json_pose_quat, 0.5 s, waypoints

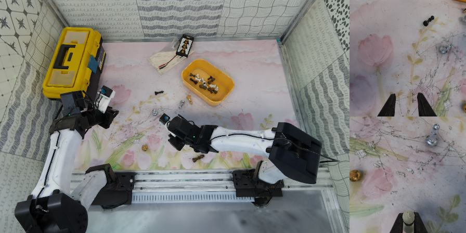R 184 46 55, 31 49 -82, 79 -61 -7, 12. L 267 285 130, 54 -32 -77, -50 -86 1, 27. Camera -36 24 838, 36 1 -93, -1 -100 -2
{"right": {"position": [0.184, 0.046, 0.055], "rotation": [0.162, -0.861, -0.408, -0.256], "gripper": 0.012}, "left": {"position": [0.267, 0.285, 0.130], "rotation": [0.092, 0.910, -0.244, 0.323], "gripper": 0.027}}

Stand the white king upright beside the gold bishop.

{"right": {"position": [0.192, 0.123, 0.079], "rotation": [0.265, -0.749, -0.407, -0.451], "gripper": 0.000}, "left": {"position": [0.268, 0.285, 0.130]}}
